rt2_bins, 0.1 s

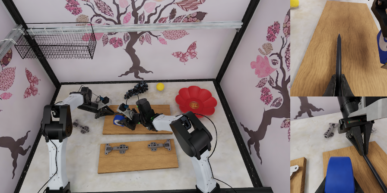R 378 85 90, 20 88 -43, 97 -25 -6, 30. L 460 150 46, 0 -85 -52, -100 -1 2, 8. Camera -115 -47 891, 63 -1 -77, -2 -100 -1

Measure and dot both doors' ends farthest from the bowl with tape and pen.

0 128 128 127 127 128 128 255 128 128 128 128 129 128 255
